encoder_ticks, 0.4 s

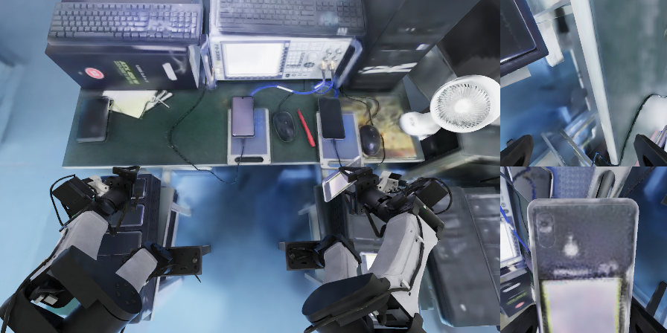R joints -53 59 32 -49 -42 22, 201 -298 371, 64 27 -71, -68 -23 -70, 80. L joints 43 73 22 -9 33 -39, 240 335 302, 65 -12 -75, 71 -25 66, 91. Camera 58 -6 997, 30 -3 -95, -4 -100 2
1441,2719,2416,1487,1567,2304,80,2532,2883,2299,1940,2420,1602,91

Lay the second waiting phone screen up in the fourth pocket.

1591,2665,2365,1645,1449,2470,68,2425,2771,2264,1938,2555,1523,92
